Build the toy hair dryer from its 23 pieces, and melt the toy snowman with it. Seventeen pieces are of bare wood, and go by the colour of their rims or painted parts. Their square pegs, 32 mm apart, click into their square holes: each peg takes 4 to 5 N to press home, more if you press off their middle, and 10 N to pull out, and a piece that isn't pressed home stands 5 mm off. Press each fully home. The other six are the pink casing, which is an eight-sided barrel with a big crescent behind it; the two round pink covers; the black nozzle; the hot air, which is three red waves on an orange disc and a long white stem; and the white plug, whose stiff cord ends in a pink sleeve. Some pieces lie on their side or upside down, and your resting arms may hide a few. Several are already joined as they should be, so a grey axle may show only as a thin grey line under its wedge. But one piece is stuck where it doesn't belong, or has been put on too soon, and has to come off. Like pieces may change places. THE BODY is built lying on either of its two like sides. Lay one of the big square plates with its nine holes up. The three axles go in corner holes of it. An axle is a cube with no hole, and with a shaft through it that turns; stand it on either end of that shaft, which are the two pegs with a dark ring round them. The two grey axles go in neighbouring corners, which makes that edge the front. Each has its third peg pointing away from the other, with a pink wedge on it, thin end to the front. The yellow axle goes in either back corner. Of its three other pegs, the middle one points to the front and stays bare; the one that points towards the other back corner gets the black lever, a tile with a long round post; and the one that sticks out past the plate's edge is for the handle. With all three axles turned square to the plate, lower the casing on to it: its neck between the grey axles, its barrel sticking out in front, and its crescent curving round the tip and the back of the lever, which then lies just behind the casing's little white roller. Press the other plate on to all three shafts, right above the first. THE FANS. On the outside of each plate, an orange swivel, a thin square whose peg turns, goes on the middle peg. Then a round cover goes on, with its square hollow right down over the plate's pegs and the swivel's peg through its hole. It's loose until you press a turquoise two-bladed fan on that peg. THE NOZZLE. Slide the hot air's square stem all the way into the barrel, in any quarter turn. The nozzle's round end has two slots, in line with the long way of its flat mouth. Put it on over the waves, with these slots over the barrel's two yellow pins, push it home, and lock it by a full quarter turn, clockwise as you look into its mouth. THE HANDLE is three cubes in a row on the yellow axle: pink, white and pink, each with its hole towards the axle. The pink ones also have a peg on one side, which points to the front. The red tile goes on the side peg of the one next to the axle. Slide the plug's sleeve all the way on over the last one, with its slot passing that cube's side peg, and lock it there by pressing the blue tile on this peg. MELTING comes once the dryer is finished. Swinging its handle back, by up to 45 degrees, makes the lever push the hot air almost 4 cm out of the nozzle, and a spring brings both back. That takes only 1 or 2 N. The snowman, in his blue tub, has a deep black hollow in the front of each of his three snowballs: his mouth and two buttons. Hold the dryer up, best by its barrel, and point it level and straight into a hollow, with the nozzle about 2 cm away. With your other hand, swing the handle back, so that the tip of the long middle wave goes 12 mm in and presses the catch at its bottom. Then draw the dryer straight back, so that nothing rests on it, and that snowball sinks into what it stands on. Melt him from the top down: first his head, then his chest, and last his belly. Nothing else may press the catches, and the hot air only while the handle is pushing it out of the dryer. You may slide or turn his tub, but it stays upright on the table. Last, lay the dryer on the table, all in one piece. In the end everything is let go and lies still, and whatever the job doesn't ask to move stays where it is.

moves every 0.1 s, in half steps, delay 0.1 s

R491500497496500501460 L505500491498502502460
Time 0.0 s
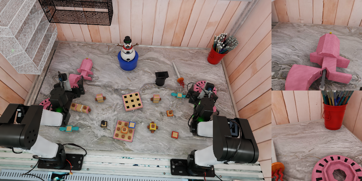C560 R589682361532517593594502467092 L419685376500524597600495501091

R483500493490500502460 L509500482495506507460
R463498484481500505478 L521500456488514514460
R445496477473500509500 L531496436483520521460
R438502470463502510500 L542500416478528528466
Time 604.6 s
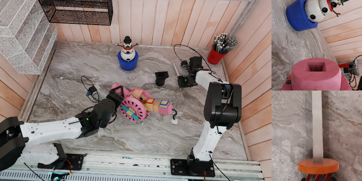C560 R572707383494591541599500515027 L482669350531529591544411513060

hold
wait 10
R499490496 L495490495501500504490
R499480496 L490480492503502508490
R499452496 L478448479509504517490
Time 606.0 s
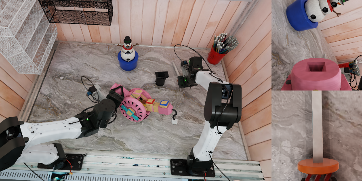C560 R572707383494591541599500515027 L482669350530530590545412514060

R499424494498496500490 L470418469515506526490
R488400490502482500490 L458386455521508537490
R480384491510470500490 L452364445524510547490
R461374484518444499490 L453372449529512560490
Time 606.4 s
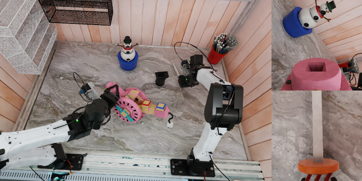C560 R572702380493593536598501517027 L476656345531525592553415506060

R443372477525424502490 L452392456531512574490
R427370468527404501490 L461436472534510592490
R418366459529392503490 L473470484537508605490
R411364455529384503490 L487494498542508614490
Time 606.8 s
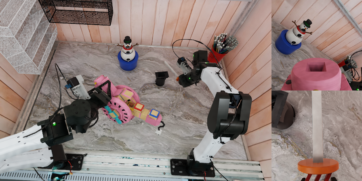C560 R565688374481591537588499548027 L470636339531516594572432488060

R408362449529380505490 L495500505547508618490
R409364443529378505490 L499500508549506617490
R409368434527378505490 L502500510551504617490
R417382431523388506490 L504494511553502617490
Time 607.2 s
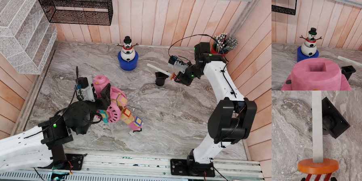C560 R553671368462588529549492587027 L469636339528512595595481475060

R425398432519400507490 L504494511551500619490
R437432442510422508490 L508496511549496621490
R445456455503442508490 L506498511548492626490
R454474469501464508490 L506504513547488628490
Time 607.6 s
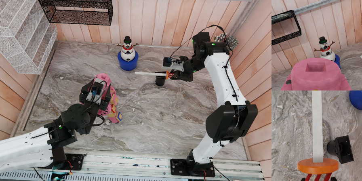C560 R543657361451585518506483598027 L469635341525502597591533476060

R458478481501478508490 L506508513545486630490
R470478489502488510490 L516518522540484627490
R481478495504492510490 L524528532538482623490
R488478500504496510490 L543550551533482620490
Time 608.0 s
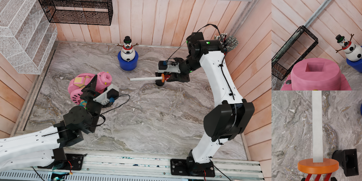C560 R538657358450586511496485599027 L469634343518492598565576494060

R490478502506496509490 L556566563530482617490
R490478502506496509490 L565572568526486605490
R490478502504496510490 L568564563524490593490
R490478502504496510490 L557534547521496572490
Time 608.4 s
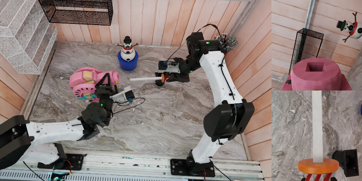C560 R538657358450586511495485599027 L476647354511490599524597507060

R490478502506496509490 L546508533520500555490
R490478502506496509490 L533492515515504542490
R490478502506496509490 L526496508510506537490
R488478502506496509490 L525508504505506538490
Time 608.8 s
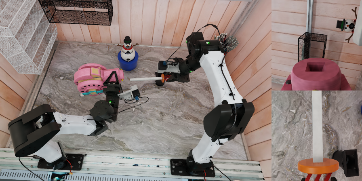C560 R538657358450586511495485599027 L480648359508483598512598516060

R490478502506496509490 L525518506503506538490
R490480504505496507490 L527522505501506538490
R492480503505496507490 L527524505499508539490
R492480503505498505490 L527524505498508537490
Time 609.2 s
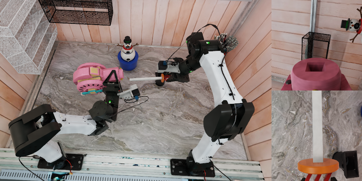C560 R538656358448585511495484599027 L480647359508482598512598517060

R492480503505498505490 L527524505498508537490
R492480503505498505490 L527524505499508539490
R494480503505498505490 L527524505499508539490
R494480503505498505490 L529524505498508537490
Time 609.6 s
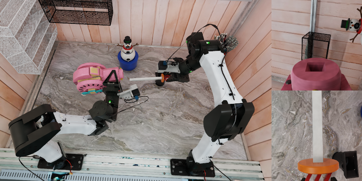C560 R538656358448585511495484599027 L479647359508482598511598517060

R494480503505498505490 L529524505498508537490
R494480503505498505490 L529524505498508537490
R492480503505498505490 L529524505498508537490
R494484501503498506490 L529524505498508537490
R496492499 L527524505498506537490
R498496498 L521522504497506531490
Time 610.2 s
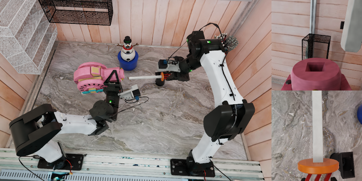C560 R537655359447584512495483598027 L481648359511482598506598517060

R498496498 L513514502498502525490
R498496500 L506508501499500518490
R498496500 L502506502501500516490
R498496500 L502504502500500514490
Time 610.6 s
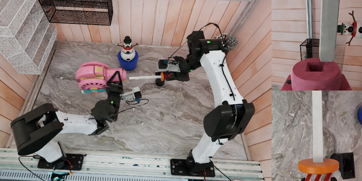C560 R537654358447584512495483598027 L483650359514484598502599516060

L502504500500500512490
L502504500500498512490
L500504500500498512490
L500504500500498512490
L500504500500498512490
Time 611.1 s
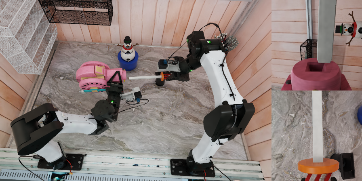C560 R537654358447584512494482598027 L483650359514484598501599516060

L500504500500498512490
L500504500500498512490
L500502500502498510490
L500502500501498508490
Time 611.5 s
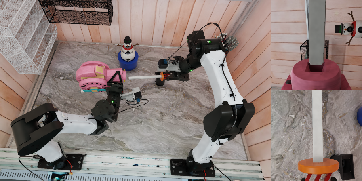C560 R537654358446583512494482598027 L483650360514484598498599516060

hold
hold
hold
hold
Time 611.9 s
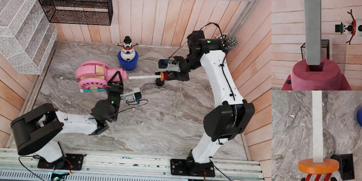C560 R537654358446583512494482598027 L483650360514484598496599517060

hold
hold
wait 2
R516502509500504500490 L500498500
R532502521500506498490 L500500500500500500490
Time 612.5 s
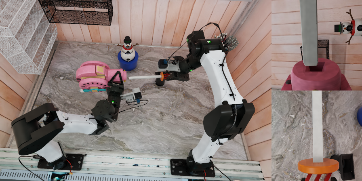C560 R537654359446583512494482598027 L483650360514484598495598517060

R513502516
R492502510
R481502497
R486502498
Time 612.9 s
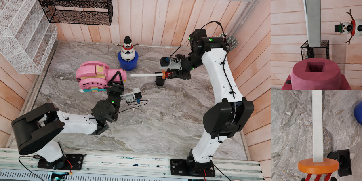C560 R538654361446583512495483598027 L483650360514484598495598517060

R496502499
hold
hold
hold
R498502502500506500490
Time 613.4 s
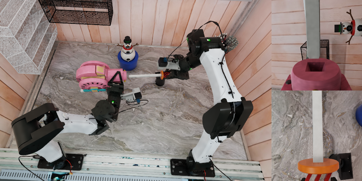C560 R537654360446583512495483598027 L483650360514484598495598517060

R496502503500506500490
R496504501
hold
R497500496
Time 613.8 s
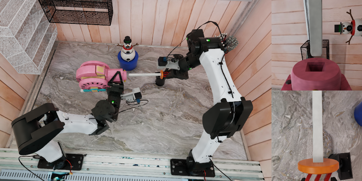C560 R537655361446583513498483599027 L483650360514484598495598517060

R499498496500498498490
R499498494
R499498494
R499498496
R499498496
R499498496
R499498496
R499498496
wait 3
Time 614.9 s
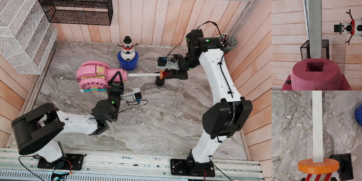C560 R536655361446583512497484599027 L483651360514485598495599516060

hold
hold
hold
hold
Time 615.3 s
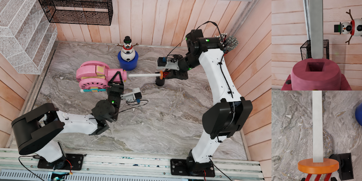C560 R536655361447584512497484599027 L483651360514485598495599516060

hold
R487496498
R475496496
R467496498
R467494498
R469494499
R469494497
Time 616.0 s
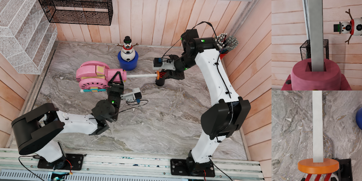C560 R532655361447584512495483598027 L483651360514485598494599516060

R467494496 L502496500
R467494496 L502494500
R479496496 L502494500
R489496498 L502494500
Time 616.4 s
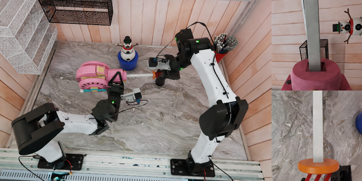C560 R527654361447584512496483599027 L483651360514486598493599515060

R491496495 L502494498
R493496495 L502494498
R493496497 L502494498
R493496497 L502494498
R493496497 L504494497
R493496497 L502494498
R493496497 L502494498
R493496497 L502494498
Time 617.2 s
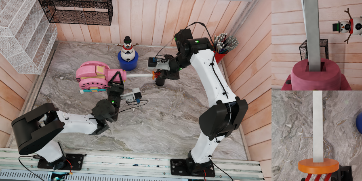C560 R527654360447584512496484599027 L483651360514486598493599516060

R495496497 L502494498
R495498497 L504496497
R495498497 L504496497
R496498499 L502496498
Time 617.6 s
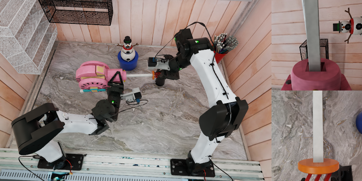C560 R527654360447584512497484599027 L483651360513485598494599516060

R496500499
hold
hold
hold
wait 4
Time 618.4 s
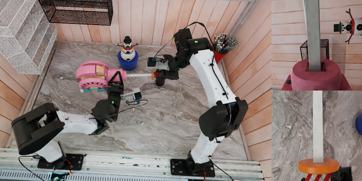C560 R526654360447584512496483599027 L483651360514485598494598516060

hold
hold
hold
R497502496499500504490 L504502499500502500490
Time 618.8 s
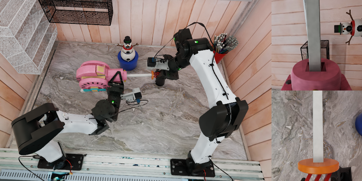C560 R526654360447584513496483598027 L483650360515484598494598517060

R491500495499500508490 L511502496500506502490
R473496495500498510490 L517502495500508502490
R455492496502494510490 L521502494501510504490
R442488496501496508490 L518504497501508504490
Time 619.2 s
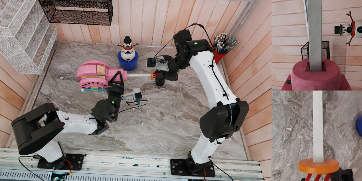C560 R524654360445583513497483598027 L484650360516484597495598517060

R440488494501498506490 L514504498499506504490
R438490494499498506490 L514506498499506504490
R440492496499500506490 L514506498499506504490
R441492498501498508490 L514506498499506504490
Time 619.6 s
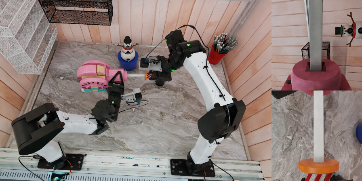C560 R518654359445582513498483599027 L484650359516484597495598517060

R439492500501496508490 L514506498499506504490
R440492502501494506490 L514506498499506504490
R436492503501492506490 L512506500499506504490
R434492503501494504490 L510508500
